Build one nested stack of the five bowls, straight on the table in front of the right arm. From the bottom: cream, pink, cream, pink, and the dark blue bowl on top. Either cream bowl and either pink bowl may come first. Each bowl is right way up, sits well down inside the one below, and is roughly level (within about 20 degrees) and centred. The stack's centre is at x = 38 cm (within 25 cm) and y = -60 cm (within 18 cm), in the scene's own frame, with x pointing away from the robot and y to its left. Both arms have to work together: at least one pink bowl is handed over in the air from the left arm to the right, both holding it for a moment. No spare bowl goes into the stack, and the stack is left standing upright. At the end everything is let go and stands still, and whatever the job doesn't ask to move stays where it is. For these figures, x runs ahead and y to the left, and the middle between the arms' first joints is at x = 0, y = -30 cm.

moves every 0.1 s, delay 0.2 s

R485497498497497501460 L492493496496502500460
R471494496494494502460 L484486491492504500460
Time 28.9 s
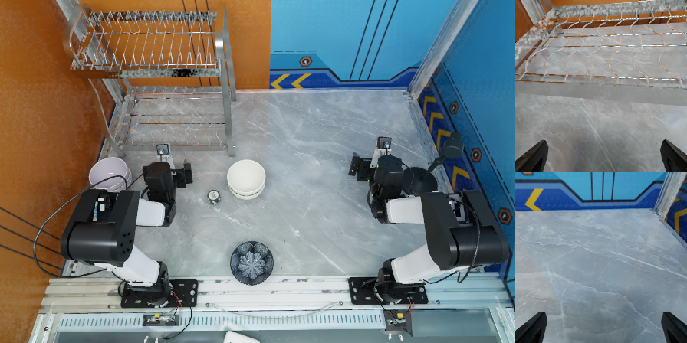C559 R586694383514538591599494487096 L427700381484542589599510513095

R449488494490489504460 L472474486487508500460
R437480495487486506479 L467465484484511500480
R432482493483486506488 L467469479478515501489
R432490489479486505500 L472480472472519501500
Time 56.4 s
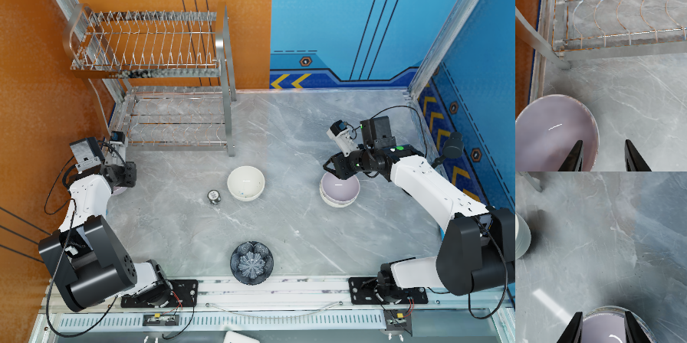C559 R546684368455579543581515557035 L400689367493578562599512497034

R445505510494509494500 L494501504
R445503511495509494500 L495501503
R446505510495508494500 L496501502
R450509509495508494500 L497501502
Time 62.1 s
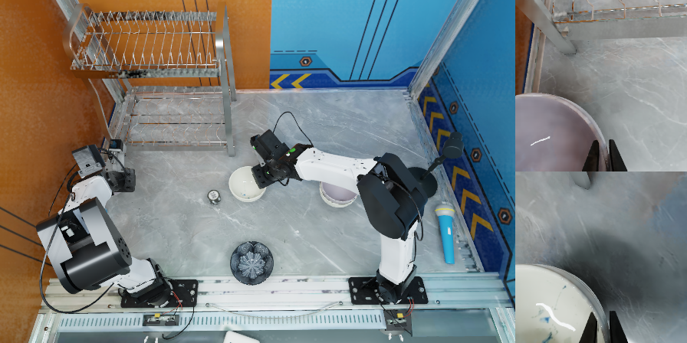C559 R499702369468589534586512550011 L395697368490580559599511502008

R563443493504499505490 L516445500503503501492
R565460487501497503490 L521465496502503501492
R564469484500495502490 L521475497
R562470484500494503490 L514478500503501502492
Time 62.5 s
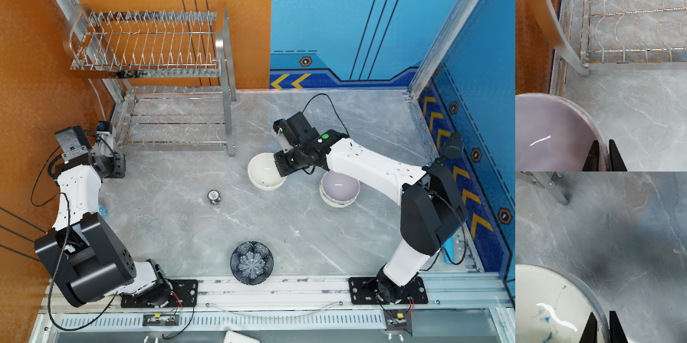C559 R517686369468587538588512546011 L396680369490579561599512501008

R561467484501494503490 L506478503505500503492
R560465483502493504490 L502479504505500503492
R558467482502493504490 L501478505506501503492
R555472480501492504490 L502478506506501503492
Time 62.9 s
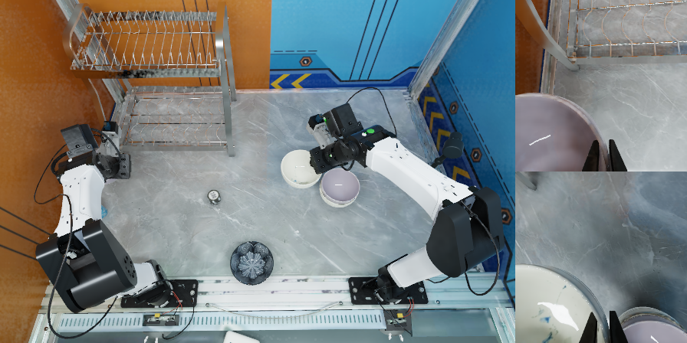C559 R540679367470588537589512544011 L400680367491581558599510501008

R551476480500491504490 L502477507507501504492
R539484481501491504490 L501477507507501504492
R530488484502491504490 L501477507507502504492
R512491489504491505490 L502477507507502504492
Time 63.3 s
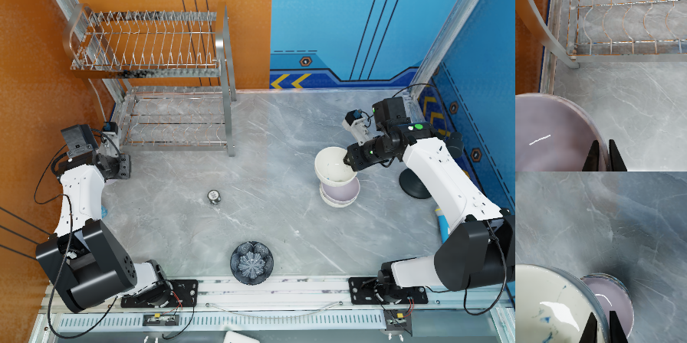C559 R562675365470589535590513542011 L400680367491581558599510501008

R499496490505491505490 L502477507507502504492
R491498492504492505490 L502477507507502504492
R491496495505494505490 L502477507507502504492
R492489500506496505490 L502477507507502504492
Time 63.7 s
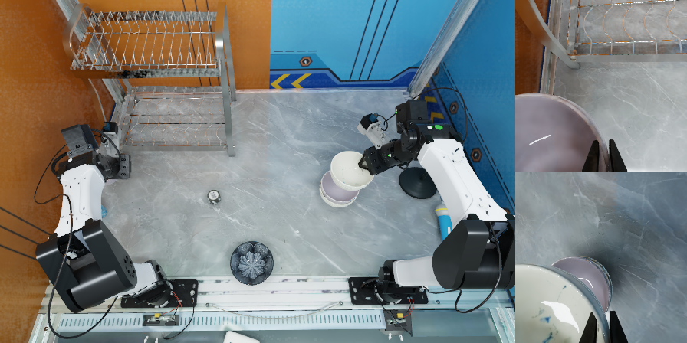C559 R570676362469589533588514545011 L399680367491581558599510501008

R492487501506497505490 L501478507507502503492
R492486500506497505490 L499483507505501502492
R492486500506497505490 L498490505503501502492
R492486499506497505490 L499495504
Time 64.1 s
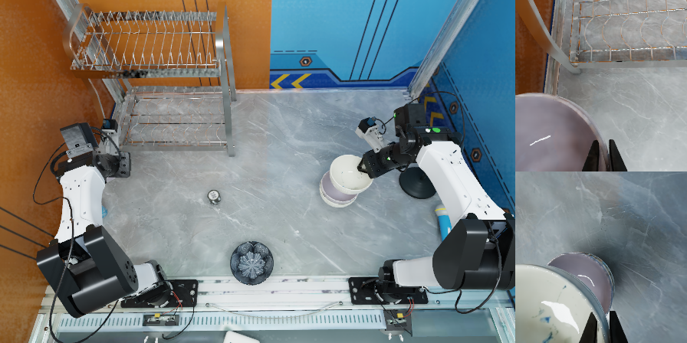C559 R570678361469590532587514547011 L400676368490579561599512501008

R492486499505497505490 L500497503
R492487499505497505490 L500497503
R492486499505497505490 L500497503
R492487499505498505490 L499497503
R492487499505498505490 L499497503
R492487499505498505490 L499497503
R492487499505497505490 L499497503
R492487499505497505490 L499497503
R493488499505498505490 L499497503
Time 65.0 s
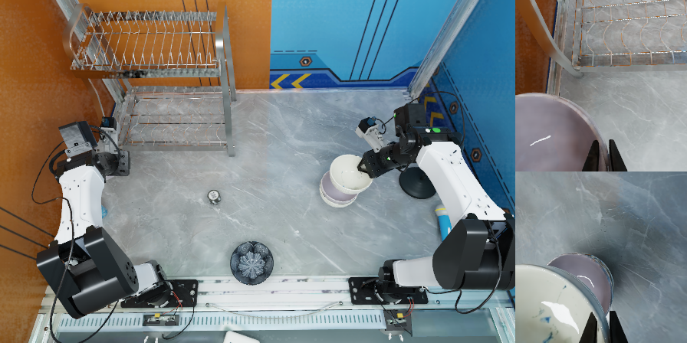C559 R569678362469589532587514547011 L400675368490578562599513501008

R494490499504498504490 L499497502
R495491500503498504490 L499498502
R495491500503498504490
R496491500503498503490
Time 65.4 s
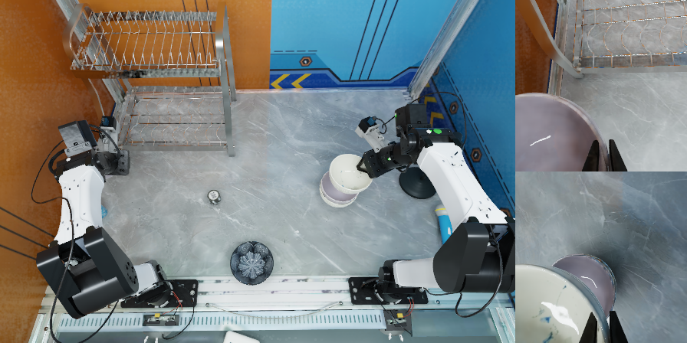C559 R569677361467588533587514548011 L400675368489578562599513500008

R496491500503499503490
R496491500503499503490
R496491500503499503490
R496491500503499503490
R496491500503499503490
R497492500503499503490
R497493500503499503490
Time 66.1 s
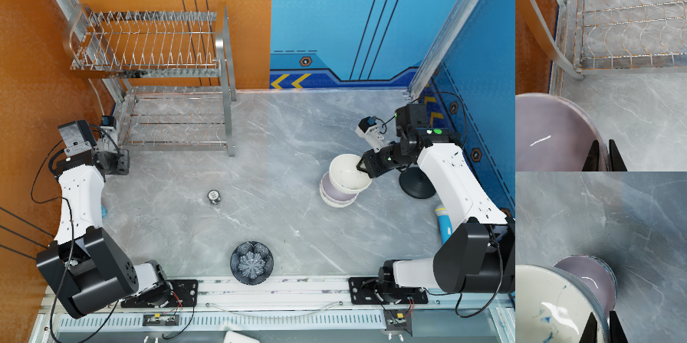C559 R568677361466588534586515548011 L400674369489577563599514500008

R497493500503499502490
R497493500502499502490
R498494500502499502490
R498494500502499502490
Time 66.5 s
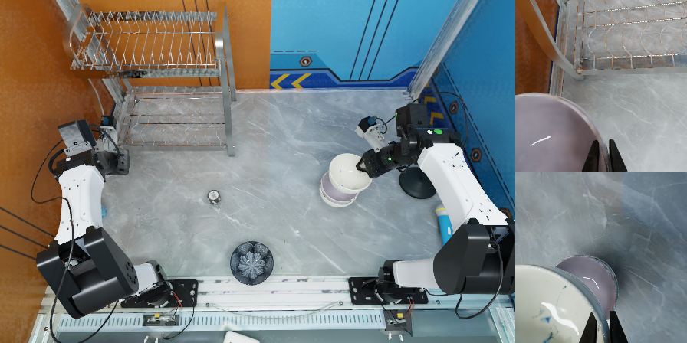C559 R568676361466588534586515549011 L400674369489577563599514500008

R498494500502499502490
R497494500502499502490
R498494500502499502490
R498495500
R498495500
R498495500
R498495500
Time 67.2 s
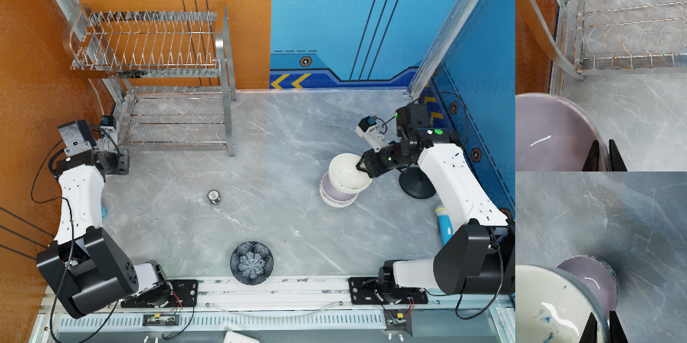C559 R568676361465587534586515549011 L400674369489577563599514500008

R498495500
R498495500
R497507506500499500490 L511500497500503499492
R497518511499500498490 L522498494500507499492
R497530512498500497490 L538497488499514499492
R498540511496500495490 L551496481498520499492
R501537508497501496490 L559497474497525499492
R502531508499501497490 L561503470495527499492
R502522507501502498490 L560506468493527499492
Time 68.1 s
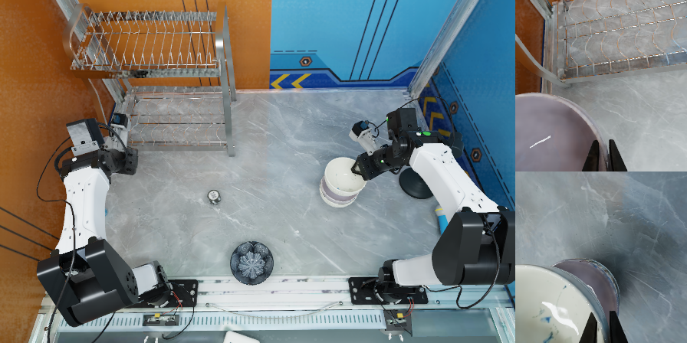C559 R566684363466589531585515550011 L410671368497576565598516487008

R502517506 L560508468492528499492
R501511505 L559508467493528499492
R501507505 L557506468493528499492
R501506503499501499526 L555504468494527499492
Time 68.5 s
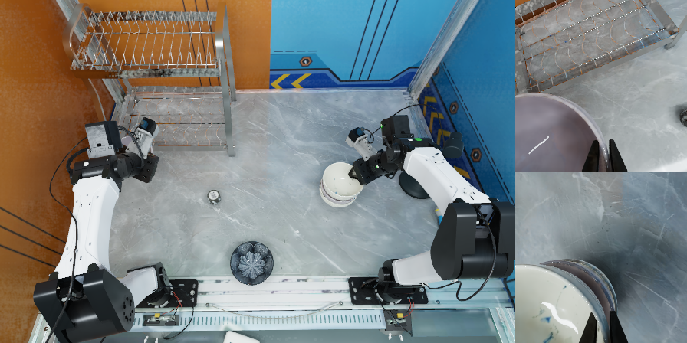C559 R567691364468589531585514550011 L428669363514577563590517460008

R501506502499501499526 L553503469494527499492
R501506501498501499521 L552500470494527500492
R501506500 L551496471496527500492
R502495500497501499500 L550494473496527500492
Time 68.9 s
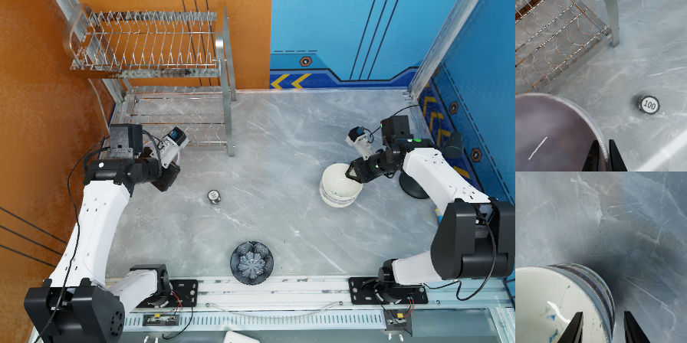C559 R567691365468589533586513550035 L445669356530579553575515435008

R502484501497501499500 L548496474496526500492
R494468502499499499500 L546498475495526500492
R485459500500497500500 L545500475494526501492
R472458494500494502500 L545500476494527501492
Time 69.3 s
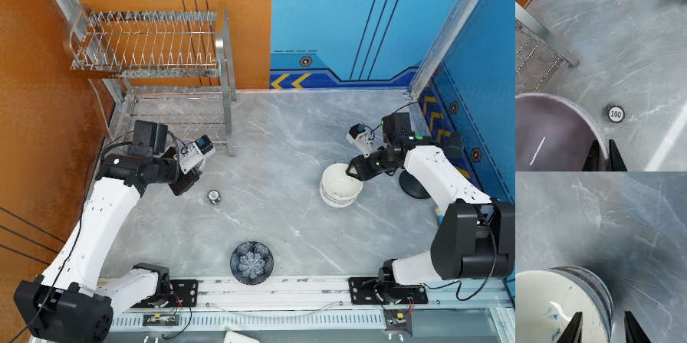C559 R567687366468588534586512550035 L461666351542580543553517417008

R463459490500492503500 L544499477495527501492
R458461487500491504500 L543499477495527501492
R455462488501491504500 L542499477495527502492
R455463488501492504500 L542498477495527502492
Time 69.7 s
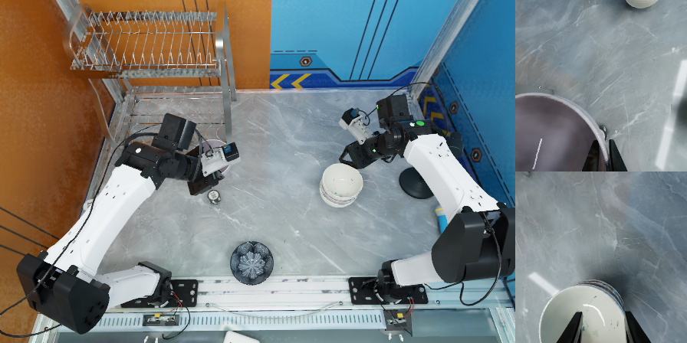C559 R557673368462586536581511558035 L476665347550581529527516405008

R456462490501493505500 L542498477495528502492
R457463491501493505500 L540499478495528502492
R458466493501493505500 L539499478495528503492
R460476493499494503500 L537500478495527503492
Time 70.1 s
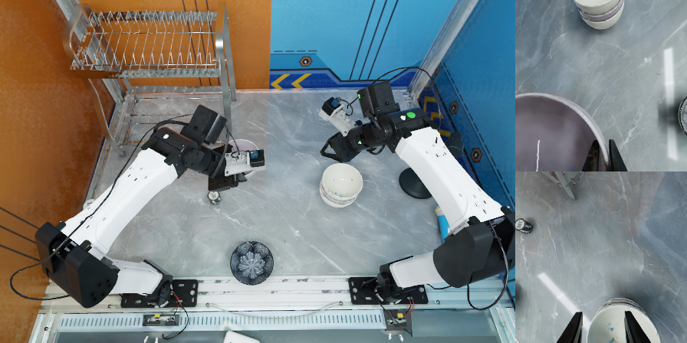C559 R541659365453581536572512569035 L491663344554583514500517401008

R463484494498495502500 L535501477494526503492
R470496495497497501500 L529503478494523503492
R477505497497499501500 L524505479493520503492
R488512500 L516508480493515503492
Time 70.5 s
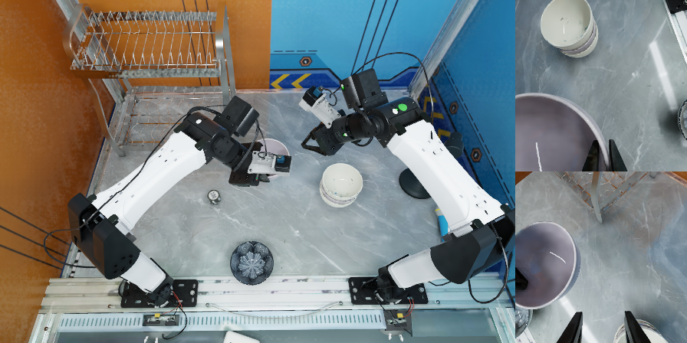C559 R527648363445576534564513576035 L505661342554584501474518405008

R493514503 L511510481493511503492
R497517504 L505511482493507502492
R498515504 L501510484493505502492
R499510504 L498507486493503501492
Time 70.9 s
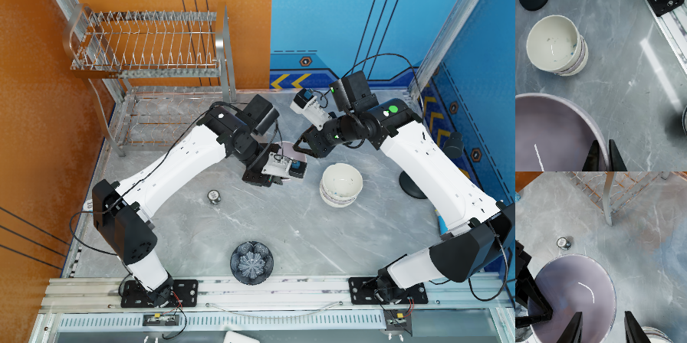C559 R523649361443576531562515577035 L513663341552585494460518410008

R499506504 L498507487493503501492
R500505504 L498507486492502501492
R500505503 L498507487492502501492
R500505503 L498507487492502501492
